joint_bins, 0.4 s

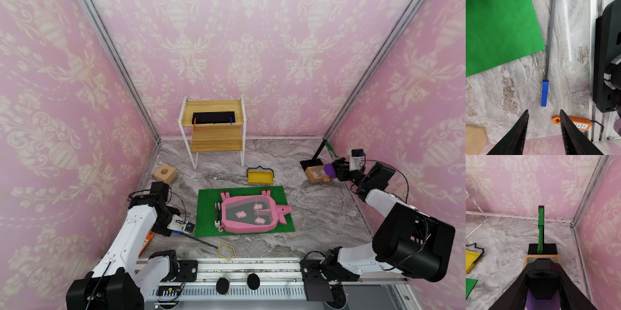R joints -31 87 45 14 -37 -17, 401 -437 178, 92 14 -38, 15 -99 -1, 40. L joints 8 63 40 -67 2 113, 147 319 81, 0 -3 -100, -96 27 -1, 47. Camera -51 64 797, 63 0 -77, 0 -100 0

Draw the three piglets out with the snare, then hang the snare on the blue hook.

128 128 128 128 128 128 81 129 128 128 128 128 129 124
